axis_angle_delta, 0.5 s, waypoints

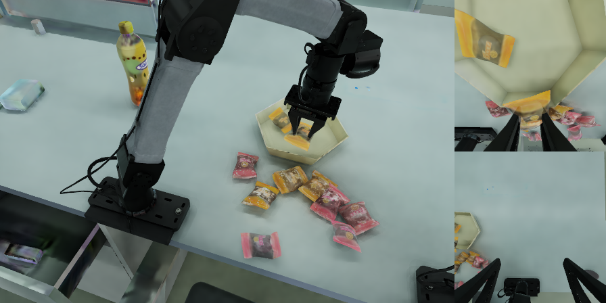R 271 -353 307, 45 1 -89, 2 -100 0, 95. L 241 30 76, -6 7 -100, -12 -99 -6, 29. Camera -279 25 551, 64 22 -73, 32 -95 -1

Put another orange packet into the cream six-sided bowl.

right position: 0.0 0.0 0.0
left position: 1.6 -1.3 -4.6; rotation: -0.52 -0.39 -0.76 7.3; gripper: 2.6
